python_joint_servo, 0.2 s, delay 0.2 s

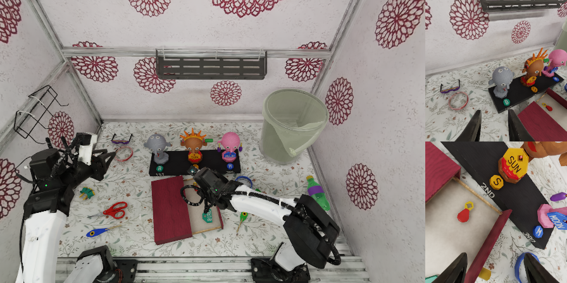R joints 50 88 52 -20 23 -10, 293 -58 111, 65 16 -74, 64 -64 43, 65. L joints 16 50 52 -26 36 15, 298 286 305, 87 -37 -34, -39 -92 1, 29. Camera -134 -58 887, 64 -1 -77, -1 -100 1
right.servo_j([0.866, 1.531, 0.916, -0.356, 0.395, -0.170])
right.gripper.move(0.065)
left.servo_j([0.272, 0.880, 0.904, -0.462, 0.626, 0.253])
left.gripper.move(0.029)

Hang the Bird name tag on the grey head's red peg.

right.servo_j([0.870, 1.557, 1.049, -0.691, 0.174, -0.388])
right.gripper.move(0.070)
left.gripper.move(0.030)
